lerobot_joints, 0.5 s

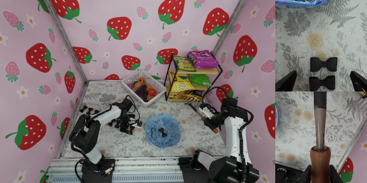R joints -27 62 62 -74 -7 -54, 197 -382 179, 30 -2 -95, 44 -88 16, 30. L joints -31 96 61 -51 19 78, 228 103 55, -11 -32 -94, -94 33 0, 91. Camera -123 58 885, 63 -1 -77, -2 -100 0
{"right_j1.pos": -27.4, "right_j2.pos": 62.3, "right_j3.pos": 62.0, "right_j4.pos": -73.8, "right_j5.pos": -7.0, "right_j6.pos": -53.9, "right_grip.pos": 32, "left_j1.pos": -30.6, "left_j2.pos": 95.9, "left_j3.pos": 60.5, "left_j4.pos": -50.5, "left_j5.pos": 18.9, "left_j6.pos": 78.1, "left_grip.pos": 100}

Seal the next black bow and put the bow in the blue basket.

{"right_j1.pos": -14.1, "right_j2.pos": 59.7, "right_j3.pos": 62.2, "right_j4.pos": -70.6, "right_j5.pos": 3.2, "right_j6.pos": -48.9, "right_grip.pos": 13, "left_j1.pos": -30.2, "left_j2.pos": 97.3, "left_j3.pos": 57.2, "left_j4.pos": -43.9, "left_j5.pos": 18.9, "left_j6.pos": 78.3, "left_grip.pos": 100}
